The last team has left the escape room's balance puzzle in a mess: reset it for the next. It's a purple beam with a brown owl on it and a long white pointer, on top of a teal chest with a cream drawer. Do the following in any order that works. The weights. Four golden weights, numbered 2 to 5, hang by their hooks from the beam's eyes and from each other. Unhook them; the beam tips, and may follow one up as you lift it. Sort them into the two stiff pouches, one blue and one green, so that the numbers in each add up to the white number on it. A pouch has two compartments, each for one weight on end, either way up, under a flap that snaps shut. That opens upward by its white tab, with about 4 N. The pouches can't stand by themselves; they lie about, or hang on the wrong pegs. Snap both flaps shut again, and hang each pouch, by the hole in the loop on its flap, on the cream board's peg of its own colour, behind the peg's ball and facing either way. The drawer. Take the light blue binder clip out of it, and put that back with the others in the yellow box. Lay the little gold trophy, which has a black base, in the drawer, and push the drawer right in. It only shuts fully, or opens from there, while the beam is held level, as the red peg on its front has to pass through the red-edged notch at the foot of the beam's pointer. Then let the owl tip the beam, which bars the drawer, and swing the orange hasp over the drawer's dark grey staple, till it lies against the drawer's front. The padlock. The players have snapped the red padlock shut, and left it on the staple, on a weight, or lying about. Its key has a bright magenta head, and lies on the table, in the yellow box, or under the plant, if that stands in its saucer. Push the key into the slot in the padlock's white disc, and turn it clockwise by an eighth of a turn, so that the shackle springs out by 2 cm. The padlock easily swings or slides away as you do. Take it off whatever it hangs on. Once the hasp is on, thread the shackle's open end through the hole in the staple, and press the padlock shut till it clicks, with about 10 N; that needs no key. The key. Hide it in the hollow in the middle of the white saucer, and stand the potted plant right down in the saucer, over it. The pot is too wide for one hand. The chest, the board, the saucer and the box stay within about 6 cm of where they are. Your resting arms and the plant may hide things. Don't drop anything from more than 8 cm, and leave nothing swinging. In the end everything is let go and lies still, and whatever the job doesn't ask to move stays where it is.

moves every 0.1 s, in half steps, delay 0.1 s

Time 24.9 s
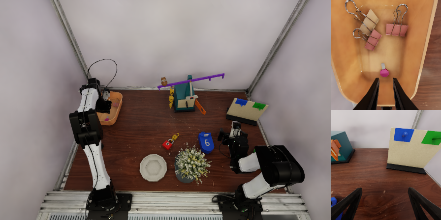C552 R595704379516531594599493486092 L412707409501598520600501490029

L492512510495498502500
L489510511495498502500
L487512510495498502500
L487512512495498502500
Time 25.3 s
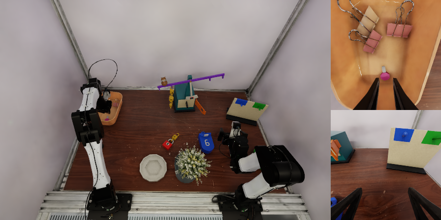C552 R595704379516531594599493486092 L412709410501598517600500490029

L488512504497498503500
L491506501
L494502500
L493502501
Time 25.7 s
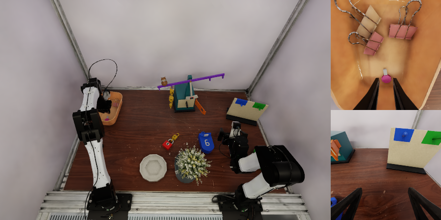C552 R595704379516531594599493486092 L411710411501599515600500491029

L493500501
L495500502
L495500502
L497500503
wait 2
